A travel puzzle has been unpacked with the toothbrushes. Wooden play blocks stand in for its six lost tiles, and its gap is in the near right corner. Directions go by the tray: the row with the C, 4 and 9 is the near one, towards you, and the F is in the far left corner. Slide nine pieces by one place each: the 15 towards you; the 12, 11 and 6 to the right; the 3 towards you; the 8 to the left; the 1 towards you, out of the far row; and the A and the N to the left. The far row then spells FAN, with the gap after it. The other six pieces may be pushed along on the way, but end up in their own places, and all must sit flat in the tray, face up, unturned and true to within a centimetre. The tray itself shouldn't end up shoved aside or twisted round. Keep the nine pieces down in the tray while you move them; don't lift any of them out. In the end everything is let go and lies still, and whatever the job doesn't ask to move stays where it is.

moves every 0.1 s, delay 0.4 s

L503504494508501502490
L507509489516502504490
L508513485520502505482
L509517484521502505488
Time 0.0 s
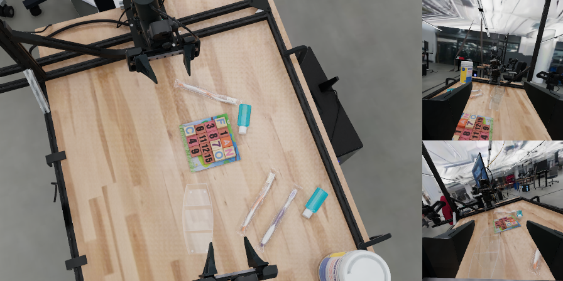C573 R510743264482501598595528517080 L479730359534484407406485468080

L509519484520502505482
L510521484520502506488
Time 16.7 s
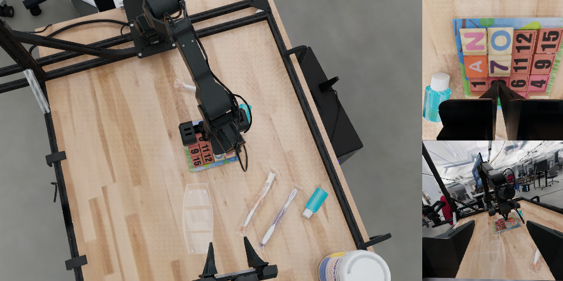C573 R510743264482501598595528517080 L503787342499600501404499473000

L496502510
L496503511
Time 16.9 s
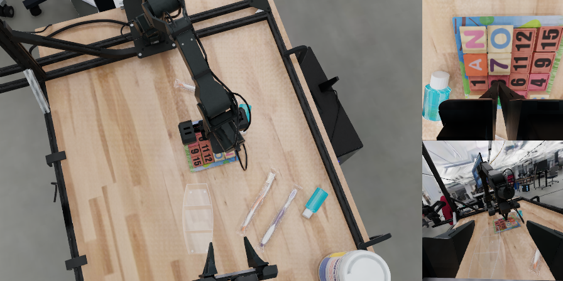C573 R510743264482501598595528517080 L502787343499600501404499473000

L496503510
L496503509
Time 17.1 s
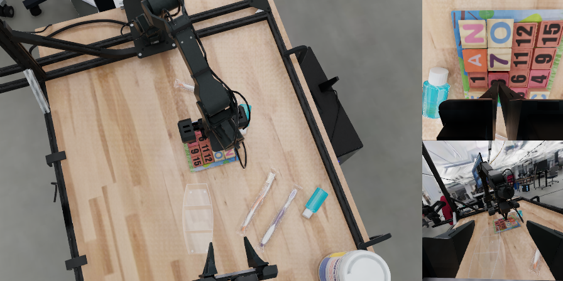C573 R510743264482501598595528517080 L502787344499600501404499473000

L496503510
L497502507
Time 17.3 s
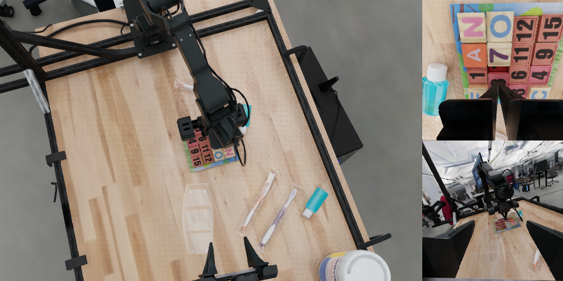C573 R510743264482501598595528517080 L501787346499600501404499473000

L497502506
L497502506
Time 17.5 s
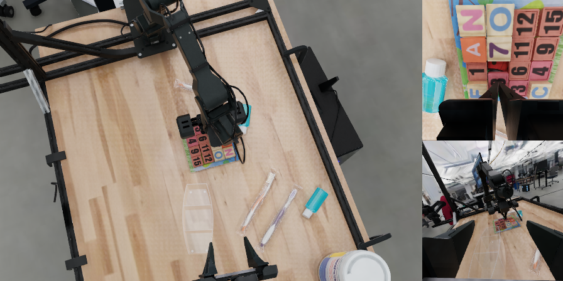C573 R510743264482501598595528517080 L501787347499600501404499473000

L497502507
L499502506
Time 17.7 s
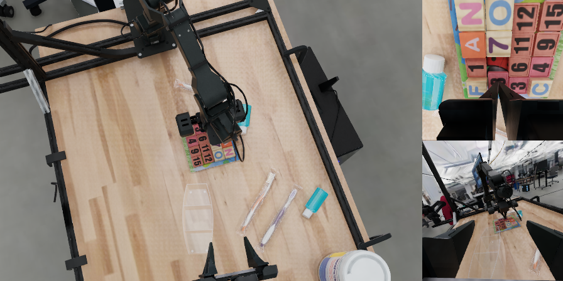C573 R510743264482501598595528517080 L500787348499600500404499473000

L498502505
L498502506
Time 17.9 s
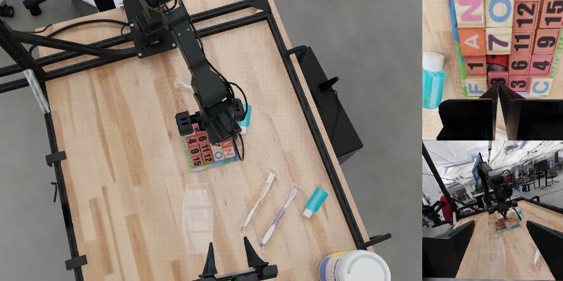C573 R510743264482501598595528517080 L500787349499600501404499473000

L498502506
L499502504
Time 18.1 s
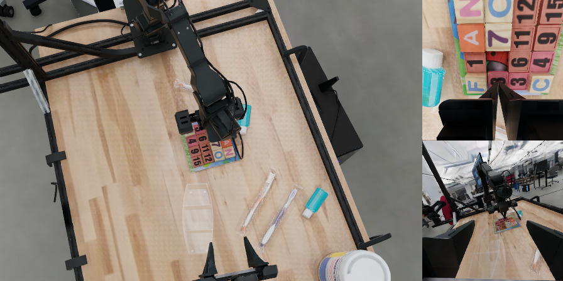C573 R510743264482501598595528517080 L500787350499600501404499473000

L499502502
L499502502
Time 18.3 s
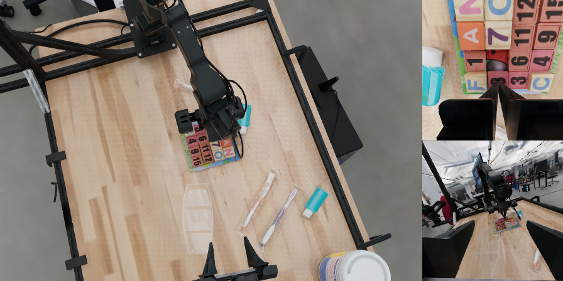C573 R510743264482501598595528517080 L500787351499600500404499473000

L498502503
L499502502
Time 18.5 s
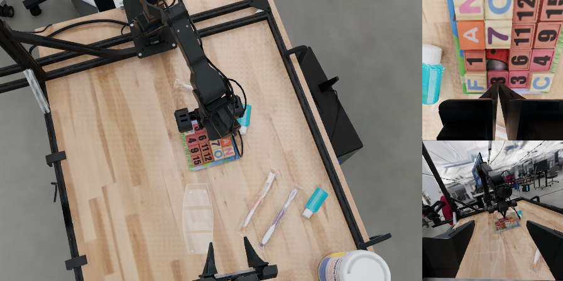C573 R510743264482501598595528517080 L499787351498600500404499473000

L499502502
L499501502
L499501502
L499494502
L499487502
L509486498
L520490493
L529496490
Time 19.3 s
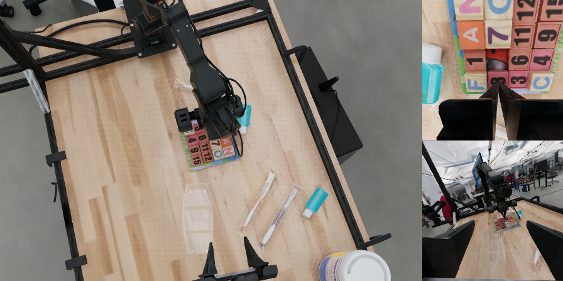C573 R510743264482501598595528517080 L499787352498600501404499473000

L531499488
L530501489
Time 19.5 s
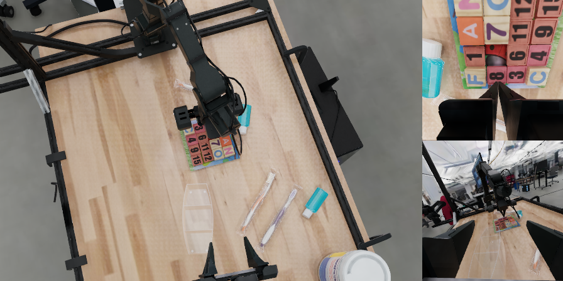C573 R510743264482501598595528517080 L499785352497600503404498473000

L526502490
L514509496
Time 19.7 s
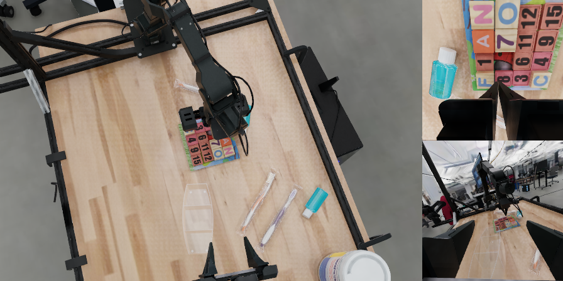C573 R510743264482501598595528517080 L504783350497600502404498473000

L505515498
L498512500
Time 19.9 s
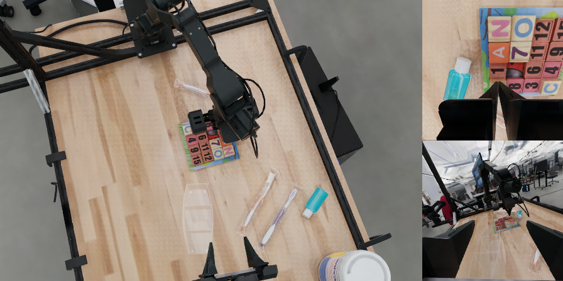C573 R510743264482501598595528517080 L510783348497600502404498473000

L497505499
L491501498
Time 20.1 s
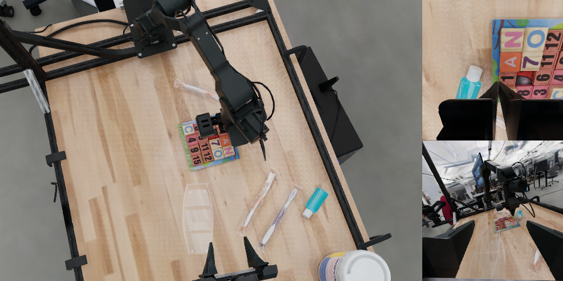C573 R510743264482501598595528517080 L515784346497600502404498473000

L488500496
L491500497
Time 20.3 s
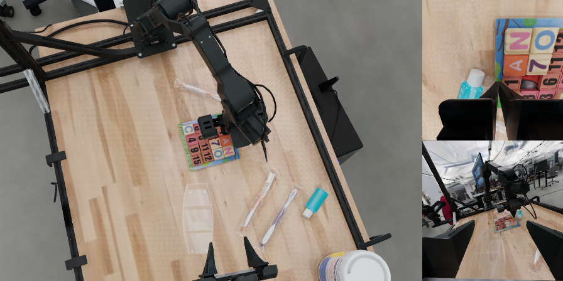C573 R510743264482501598595528517080 L515787346497600502404498473000

L492500497
L492500498
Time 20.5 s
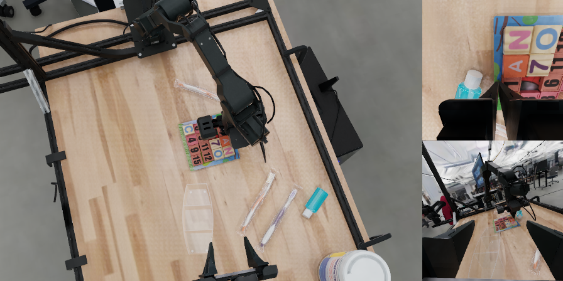C573 R510743264482501598595528517080 L514788346497600502404498473000

L492500498
L494499498
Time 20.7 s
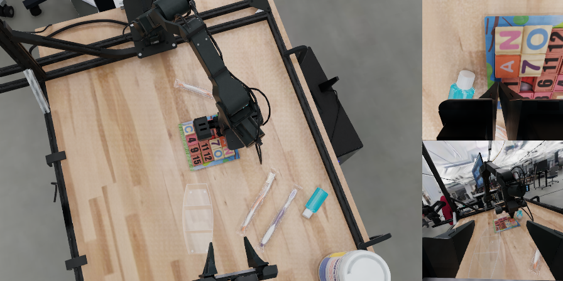C573 R510743264482501598595528517080 L512788345497600502404498474000

L496500499
L496501499
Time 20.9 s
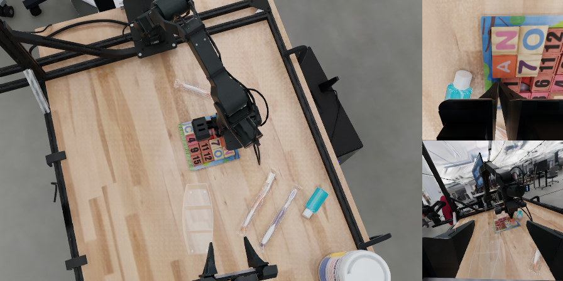C573 R510743264482501598595528517080 L510788345497600502404498474000

L495500499
L495499499
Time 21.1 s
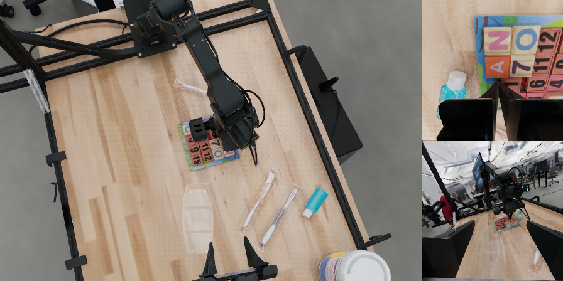C573 R510743264482501598595528517080 L509788345497600502404498474000

L496499499
hold
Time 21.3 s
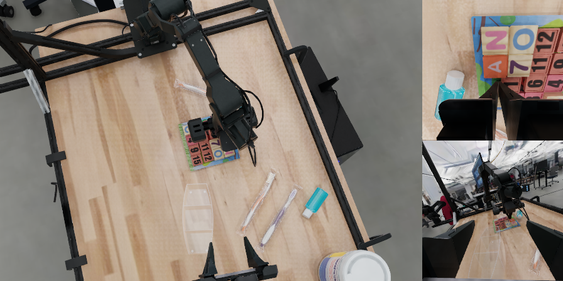C573 R510743264482501598595528517080 L508788345497600502404498474000

hold
hold
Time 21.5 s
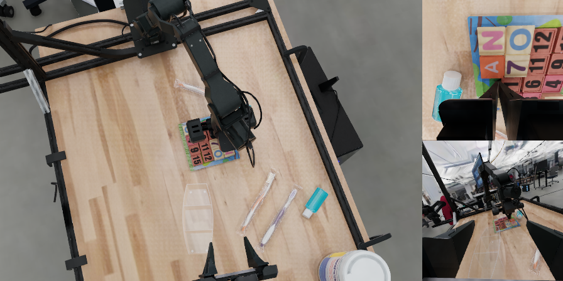C573 R510743264482501598595528517080 L507788344497600502404498474000

hold
L501492500
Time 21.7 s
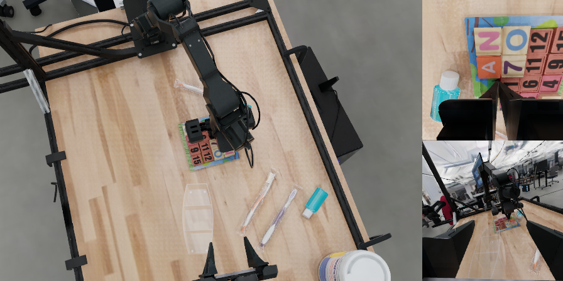C573 R510743264482501598595528517080 L506788344497600502404498474000

L500485501
L505485487
L511490476
L514495467
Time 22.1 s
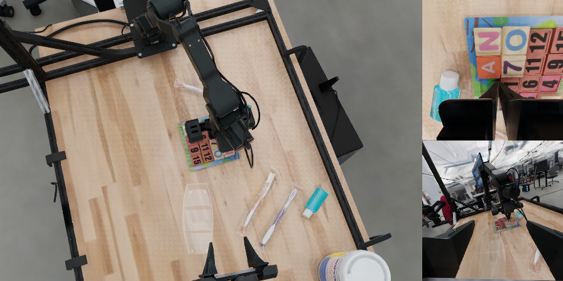C573 R510743264482501598595528517080 L506788344497600502404498474000

L514499467
L511500473
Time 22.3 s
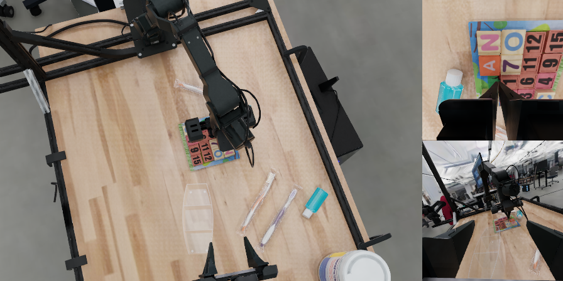C573 R510743264482501598595528517080 L507784343497600502404498474000

L510501475
L511503474
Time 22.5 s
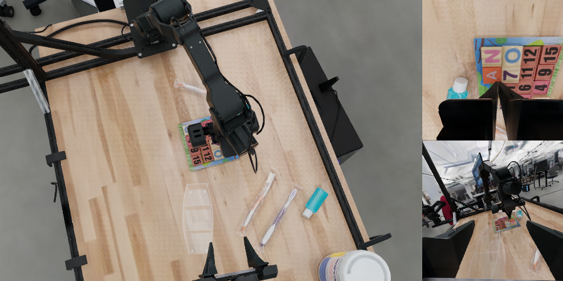C573 R510743264482501598595528517080 L509783338497600502404498474000

L508502482
L502506493
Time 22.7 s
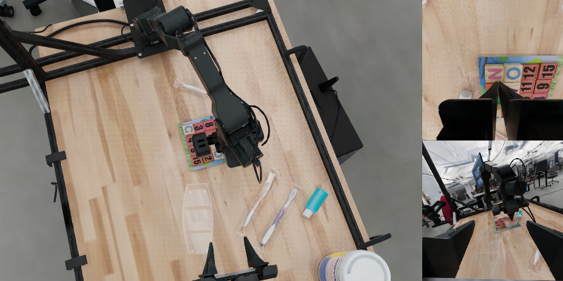C573 R510743264482501598595528517080 L512783331497600502404498474000

L499512499
L500510502
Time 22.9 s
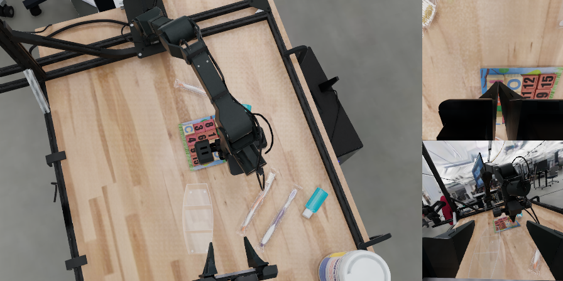C573 R510743264482501598595528517080 L514783326497600503404498474000

L500505503
L498501508
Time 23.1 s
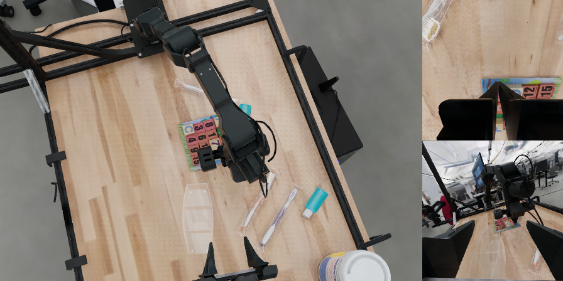C573 R510743264482501598595528517080 L515784323497600503404498474000

L496500511
L497500509
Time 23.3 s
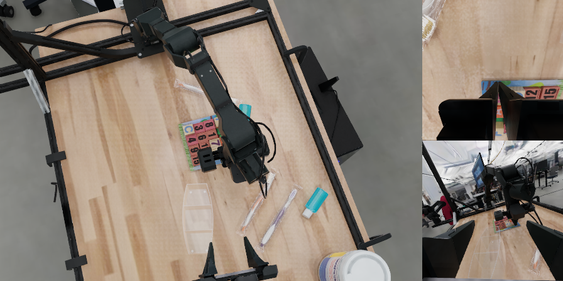C573 R510743264482501598595528517080 L515786323497600503404498474000

L497500507
L498500507
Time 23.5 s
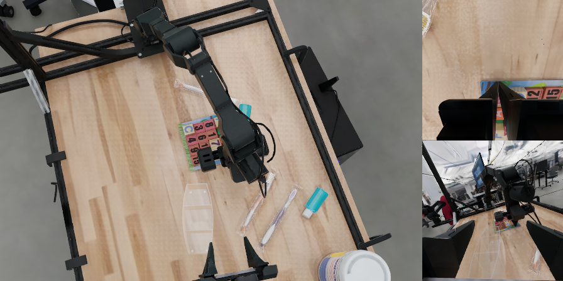C573 R510743264482501598595528517080 L515787324497600503404498473000

L498500507
L498500506
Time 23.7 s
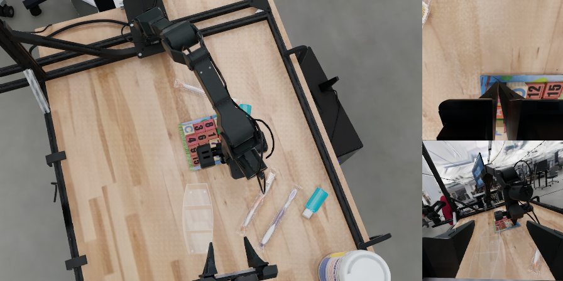C573 R510743264482501598595528517080 L514787327497600503404498473000

L498501505
L499500504
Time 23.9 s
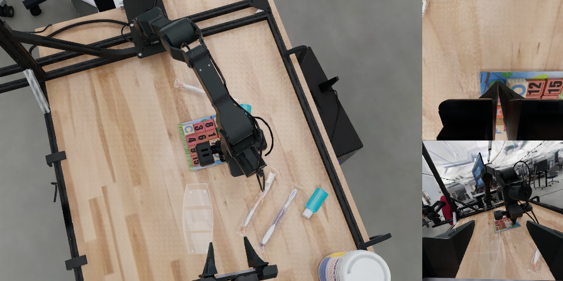C573 R510743264482501598595528517080 L514787328497600503404498473000

L498500504
L498500505
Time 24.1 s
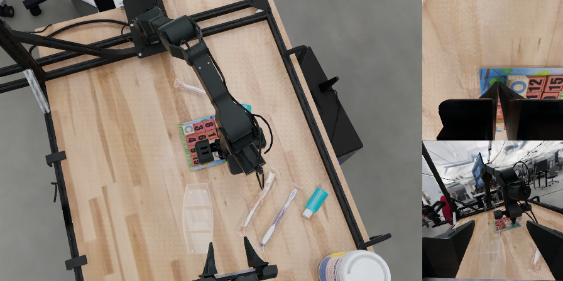C573 R510743264482501598595528517080 L513787329497600503404498473000

L499500503
hold
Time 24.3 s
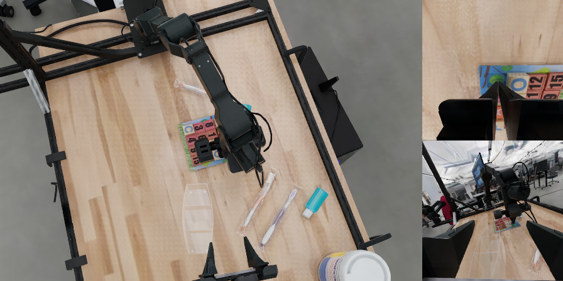C573 R510743264482501598595528517080 L513787330497600503404498473000

hold
hold
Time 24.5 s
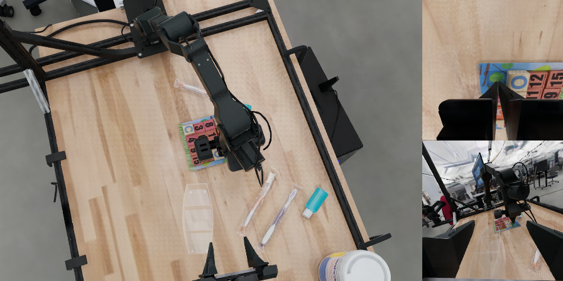C573 R510743264482501598595528517080 L513787331497600503404498473000

hold
L501493498
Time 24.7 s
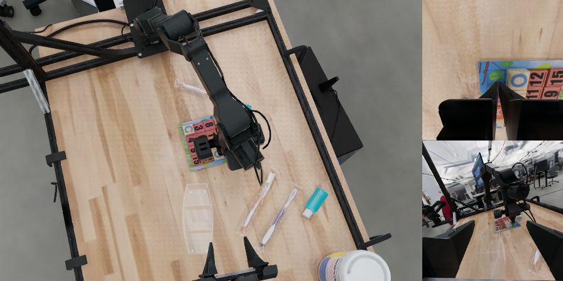C573 R510743264482501598595528517080 L512787332497600503404498473000

L501487497
L497476503500501500516
L491470509500500500516
L484465515500500500540
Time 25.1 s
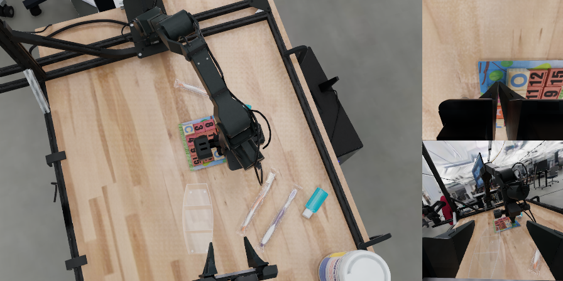C573 R510743264482501598595528517080 L513787332497600502404498473000

L479464518500500500534
L475467520500500500540
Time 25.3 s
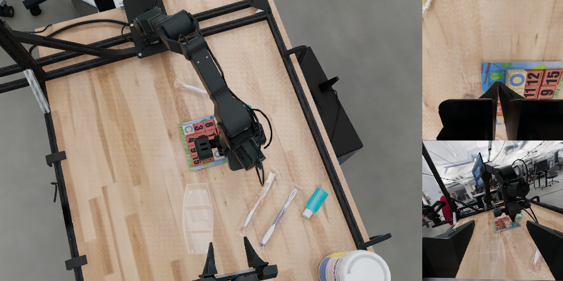C573 R510743264482501598595528517080 L513783331497600502404498473002

L474471521500500500537
L477477519500500500525
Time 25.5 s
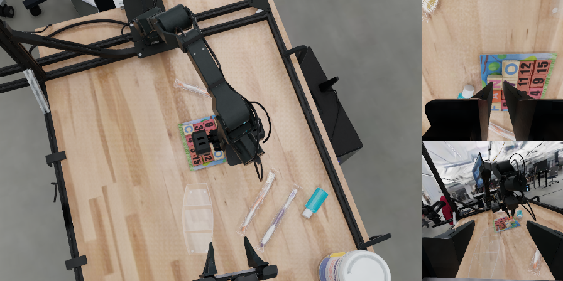C573 R510743264482501598595528517080 L511777334497600502404498474020

L480482517500500500510
L488490509
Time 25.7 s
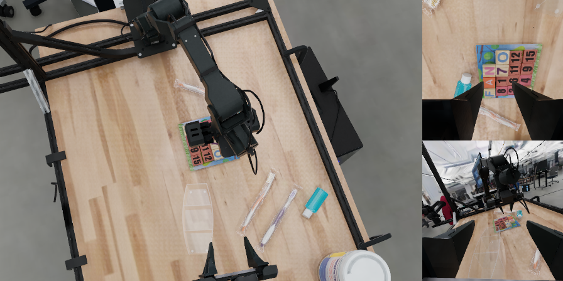C573 R510743264482501598595528517080 L506770337497600502403498474049

L496498503
hold
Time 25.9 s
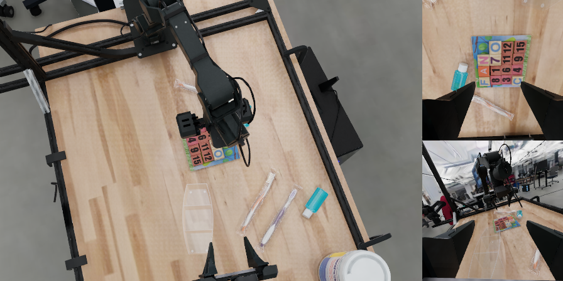C573 R510743264482501598595528517080 L501764341498600502403498474074

hold
hold
